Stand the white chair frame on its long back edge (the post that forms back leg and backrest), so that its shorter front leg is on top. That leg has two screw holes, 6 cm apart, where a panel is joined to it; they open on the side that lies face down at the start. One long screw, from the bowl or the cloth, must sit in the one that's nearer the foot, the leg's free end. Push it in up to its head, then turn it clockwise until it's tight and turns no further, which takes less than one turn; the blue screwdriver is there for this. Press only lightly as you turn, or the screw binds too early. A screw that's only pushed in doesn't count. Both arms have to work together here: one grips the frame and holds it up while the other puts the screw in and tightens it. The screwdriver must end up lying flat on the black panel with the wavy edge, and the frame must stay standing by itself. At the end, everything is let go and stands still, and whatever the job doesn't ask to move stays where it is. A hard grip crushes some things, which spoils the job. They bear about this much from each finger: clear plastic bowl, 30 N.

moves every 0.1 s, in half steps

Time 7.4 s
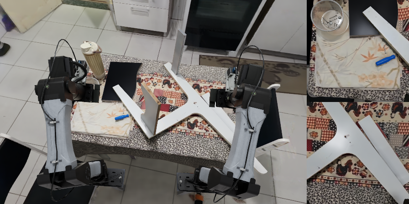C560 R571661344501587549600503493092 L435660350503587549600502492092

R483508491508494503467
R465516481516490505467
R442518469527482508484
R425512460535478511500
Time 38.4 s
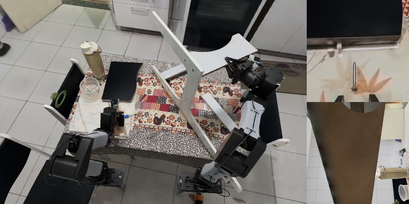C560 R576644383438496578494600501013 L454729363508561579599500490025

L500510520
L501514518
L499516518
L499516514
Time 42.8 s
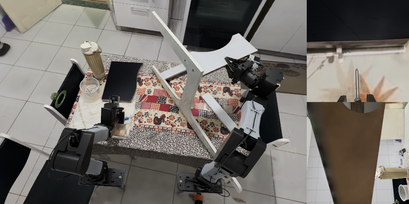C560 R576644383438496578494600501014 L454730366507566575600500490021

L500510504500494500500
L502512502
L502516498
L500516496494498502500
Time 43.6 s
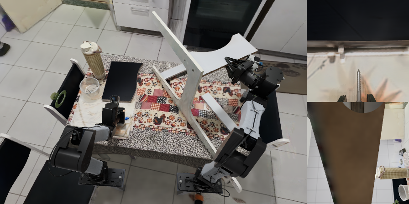C560 R576644383438496578494600501014 L453731366505566575600500493021

hold
L502502500
L504504500
L504504500
L500500500
hold
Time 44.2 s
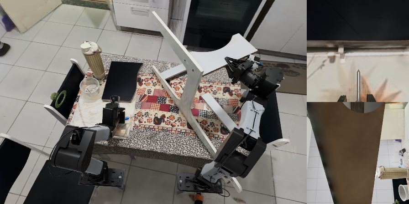C560 R576644383438496578494600501014 L453731366504566575600501493021

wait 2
R500500500500500500505 L500500500500500500495
L500500500500500500495
L500500500500500500491
L502500500500500500492
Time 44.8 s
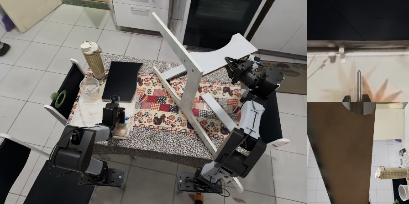C560 R576644383438496578494600501014 L453731366504566575600501494011

L502500500500500500493
L502500500500500500495
L502500500500502500495
L502500500500502500495
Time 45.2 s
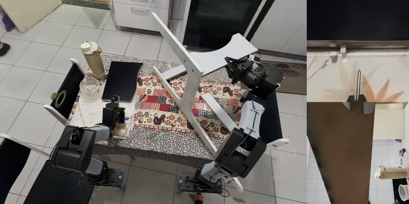C560 R576644383438496578494600501014 L453731366503566575600502494006

L502500500500502498495
L502500500500502500505
hold
L502472500
L502442500
L512414503508506503500
R500502500 L525390516518512503500
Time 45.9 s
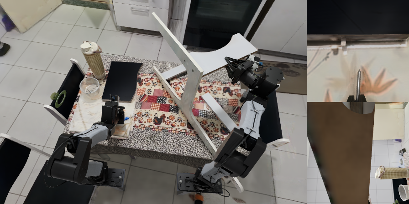C560 R576644383438496578494600501014 L454726364504570571600502492006

L534380523523516508500
L524410520519512508500
L529416518521516512500
L537418511521520516500
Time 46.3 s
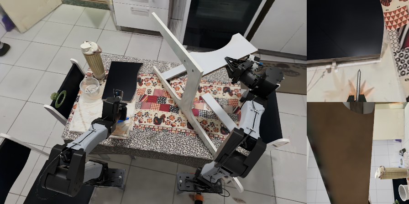C560 R576644383438496578494600501014 L460716365509567574598506482006

L539410511523522518500
L541398515526524520500
R500504500 L541398515526524522500
L537406513524522520500
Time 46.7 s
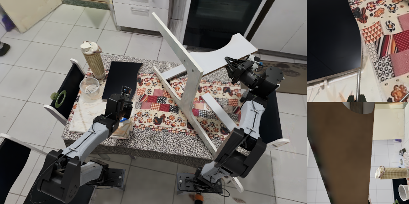C560 R576644383438496578494600501014 L468705365516562576593515468006

L537404511524522520500
R500506500 L539402509526524522500
R500506500 L537404509526522520500
R500506500 L537400509526522520500
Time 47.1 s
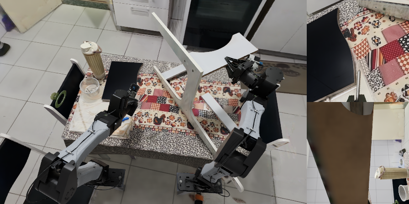C560 R576643383438496578495600501014 L476695366522559578586526456006

R500506500 L540398507526524520500
R500506500 L538402507524522520500
R500506500 L540402507524524520500
R500506500 L542406507524524520500
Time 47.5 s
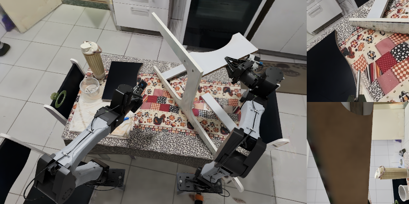C560 R576643383438496578495600502014 L483682366529554579575538446006

R500508500 L540414507522522520500
R500508500 L542418505522524520500
R500508500 L544416506522526522500
R500506500 L542418505520524520500
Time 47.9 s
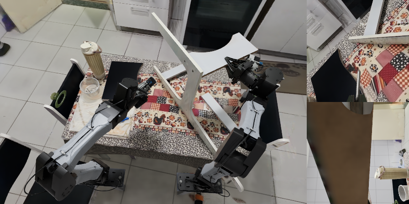C560 R575644383438495578495600502014 L491672367535551579563550440006

R500506500 L546416504520526520500
R500506500 L548416502520528520500
R500506500 L548420502521526518500
R500506500 L550416502521526518500
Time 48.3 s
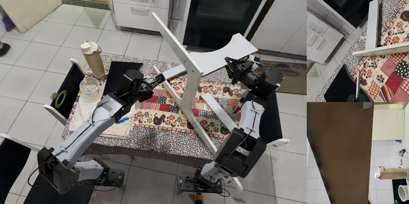C560 R576644383438496579495600501014 L498661367540550577548560436006

R500504500 L552416502519528518500
L552414504519528516500
L557422511517522511500
L561432515515516507500
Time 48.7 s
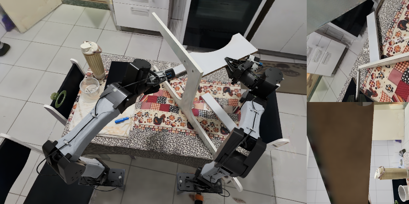C560 R576644383438496579494600501014 L507650369546549574535567434006

L557446517512510505500
R498504500 L545456518508506505500
L527464512508500503500
L521468514508498499500
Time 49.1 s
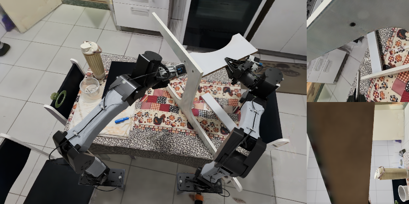C560 R576644383438496579494600501014 L516646371549549572529568433006

L519476512506498498500
L519480514506496498500
L517486511506496500500
L513484511506496498500
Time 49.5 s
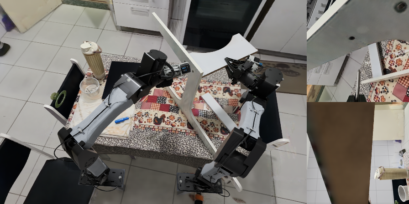C560 R576645383438496579494600501014 L520646372550549571528569433006

L511480511506494498500
L511478513506494497500
L511480511506494497500
L505482508504494498500
